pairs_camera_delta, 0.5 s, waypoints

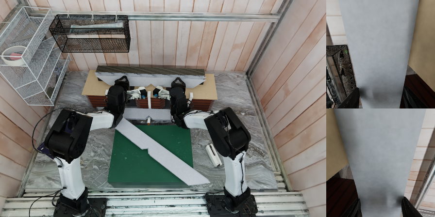R 74 -121 978, 7 -72 69, 2 -69 -72, 59. L -186 -127 978, 5 -71 70, -3 70 71, 59. Camera 898, 1 -56 -83

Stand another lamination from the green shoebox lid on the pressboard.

R: position x=-4 y=-5 z=+1 rotation rx=+1.6 ry=-2.0 rz=-2.0 grip=-10 | L: position x=-6 y=-5 z=+4 rotation rx=+1.2 ry=-0.6 rz=-0.5 grip=-10
